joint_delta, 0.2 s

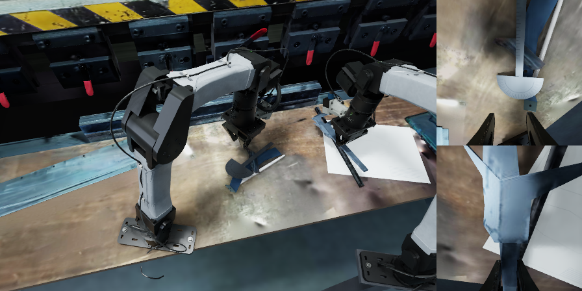R joints 22 111 87 -69 -1 -10, 326 -176 76, -4 -1 -100, 53 -85 -1, 18. L joints -35 103 86 -77 3 5, 254 123 116, -8 0 -100, -63 -77 5, 36. Camera -187 123 717, 57 8 -82, 14 -99 0

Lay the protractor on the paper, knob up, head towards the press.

R448448477515515467482 L487536522503516479499
